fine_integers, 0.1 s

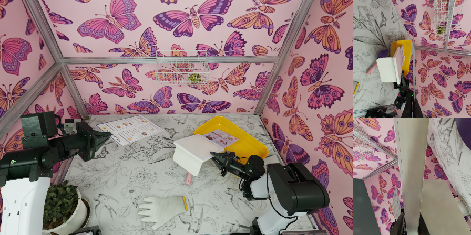R 310 -160 162, 58 82 -2, -41 27 -87, 12. L 248 222 396, 66 -62 -43, 33 -28 90, 0. Camera -130 25 852, 70 -4 -71, -4 -100 2
30964,-15969,16228,-13387,8527,-782,1179,24800,22200,39572,18788,8381,5016,36

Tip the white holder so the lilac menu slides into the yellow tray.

30445,-14890,17149,-13314,8580,-930,0,24792,22188,39564,18774,8400,4997,0
